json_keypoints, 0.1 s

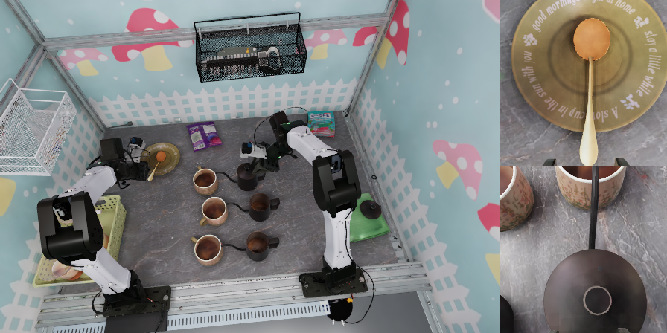R 395 -94 111, -2 65 -76, 100 2 -1, 36. L 440 321 93, 56 -12 -82, -24 -97 -1, 35. Camera -137 -48 933, 55 -3 -84, -8 -100 -2
{"right": {"points": [397.1, -171.4, 201.9, 366.8, -94.2, 110.9, 422.5, -93.1, 110.3]}, "left": {"points": [372.7, 335.7, 191.0, 433.3, 293.9, 92.3, 446.4, 347.6, 93.0]}}

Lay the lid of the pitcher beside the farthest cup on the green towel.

{"right": {"points": [396.4, -161.8, 211.0, 368.5, -84.9, 118.8, 424.4, -84.8, 118.9]}, "left": {"points": [372.5, 335.8, 191.2, 433.0, 293.7, 92.4, 446.2, 348.1, 93.2]}}
